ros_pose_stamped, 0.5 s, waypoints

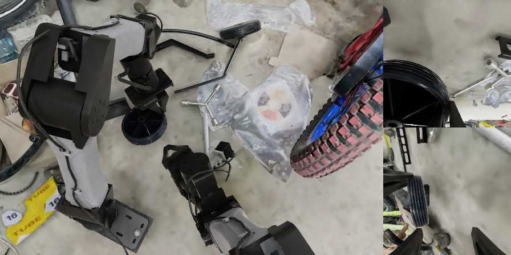R 184 109 89, 33 65 -68, -35 -58 -73, 63. L 281 200 80, -20 -37 -91, 87 -49 1, 8. Camera 90 17 851, 23 11 -97, 45 -89 0
right_pose: {position: {x: 0.1842, y: 0.1087, z: 0.0889}, orientation: {x: -0.886, y: 0.236, z: -0.084, w: 0.391}}
right_gripper: {position: 0.0632}
left_pose: {position: {x: 0.2806, y: 0.1997, z: 0.0796}, orientation: {x: 0.844, y: 0.492, z: -0.182, w: 0.113}}
left_gripper: {position: 0.0084}

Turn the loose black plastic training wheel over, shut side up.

right_pose: {position: {x: 0.1867, y: 0.1390, z: 0.1166}, orientation: {x: -0.830, y: 0.219, z: -0.123, w: 0.498}}
right_gripper: {position: 0.0640}
left_pose: {position: {x: 0.2740, y: 0.1974, z: 0.0857}, orientation: {x: 0.839, y: 0.493, z: -0.201, w: 0.112}}
left_gripper: {position: 0.0000}
